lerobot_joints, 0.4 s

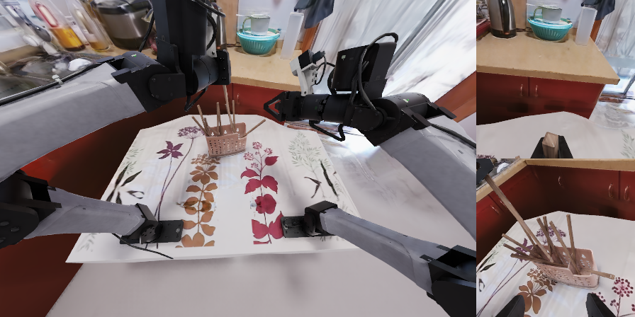R joints 16 54 63 -34 -23 11, 274 -124 334, 68 62 -40, 51 -79 -34, 51. L joints -45 80 84 -17 -26 -15, 365 26 404, 93 -30 -21, -27 -95 13, 8. Camera -74 -2 563, 58 -4 -82, -4 -100 3
{"right_j1.pos": 16.5, "right_j2.pos": 54.3, "right_j3.pos": 62.9, "right_j4.pos": -34.4, "right_j5.pos": -22.7, "right_j6.pos": 10.7, "right_grip.pos": 56, "left_j1.pos": -45.0, "left_j2.pos": 80.2, "left_j3.pos": 83.6, "left_j4.pos": -17.0, "left_j5.pos": -26.3, "left_j6.pos": -14.6, "left_grip.pos": 9}

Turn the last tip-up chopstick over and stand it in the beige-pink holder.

{"right_j1.pos": 11.4, "right_j2.pos": 51.6, "right_j3.pos": 55.8, "right_j4.pos": -32.4, "right_j5.pos": -35.1, "right_j6.pos": -17.5, "right_grip.pos": 57, "left_j1.pos": -47.4, "left_j2.pos": 78.8, "left_j3.pos": 77.5, "left_j4.pos": -8.7, "left_j5.pos": -28.7, "left_j6.pos": -7.6, "left_grip.pos": 0}
